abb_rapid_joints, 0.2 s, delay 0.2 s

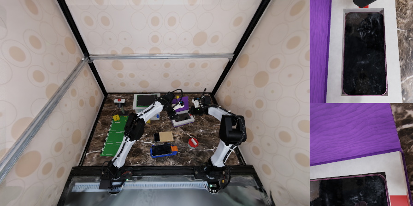R joints -2 108 72 -25 -27 5, 445 -245 82, 45 44 -78, 11 -89 -44, 0. L joints -40 136 123 -48 19 29, 405 -110 117, 15 -56 -82, -96 -26 0, 94. Camera -130 60 887, 64 -1 -76, -1 -100 0
T_ROB_R: MoveAbsJ [-2.0,107.8,71.6,-24.9,-26.5,4.7], vmax, fine, tool0;
T_ROB_R: g_MoveTo 0.0;
T_ROB_L: MoveAbsJ [-39.6,135.8,123.3,-47.6,19.2,29.3], vmax, fine, tool0;
T_ROB_L: g_MoveTo 94.2;

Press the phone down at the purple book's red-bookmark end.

T_ROB_R: MoveAbsJ [-1.9,110.6,67.4,-17.0,-26.5,4.7], vmax, fine, tool0;
T_ROB_L: MoveAbsJ [-39.6,135.8,123.1,-47.6,19.2,29.3], vmax, fine, tool0;
T_ROB_L: g_MoveTo 94.5;
